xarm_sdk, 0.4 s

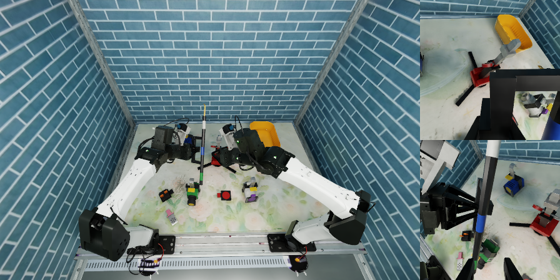R 271 20 308, 51 64 -57, 54 -76 -37, 32. L 334 123 248, 51 -63 -59, -47 -77 43, 26. Camera -127 61 877, 64 -2 -77, -2 -100 1
right.set_servo_cartesian([271.1, 20.5, 308.0, -147.3, -47.1, 10.4])
right.set_gripper_position(298)
left.set_servo_cartesian([334.4, 123.0, 248.4, 143.7, -43.4, -4.5])
left.set_gripper_position(240)

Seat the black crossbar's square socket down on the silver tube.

right.set_servo_cartesian([276.1, 23.0, 332.8, -143.7, -51.0, 6.6])
right.set_gripper_position(302)
left.set_servo_cartesian([336.9, 99.4, 277.0, 129.6, -50.6, 4.2])
left.set_gripper_position(0)
